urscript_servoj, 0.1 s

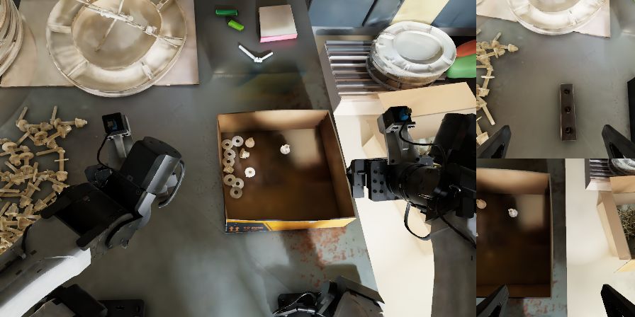R joints -24 57 55 -58 -11 -26, 234 -301 194, 52 -2 -86, 5 -100 6, 93. L joints -36 62 40 -35 -34 -41, 269 149 151, 70 18 -69, 26 -97 1, 94. Camera 12 9 717, 43 -9 -90, -4 -100 9
servoj([-0.4223, 0.9998, 0.9559, -1.0183, -0.1905, -0.4477]) # right
rq_move(3) # right
servoj([-0.6328, 1.0797, 0.7007, -0.6053, -0.5876, -0.7229]) # left
rq_move(2) # left

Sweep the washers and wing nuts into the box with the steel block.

servoj([-0.4284, 0.9945, 0.9832, -1.0802, -0.1919, -0.4637]) # right
rq_move(0) # right
servoj([-0.6276, 1.0808, 0.7279, -0.6765, -0.5693, -0.7171]) # left
rq_move(0) # left
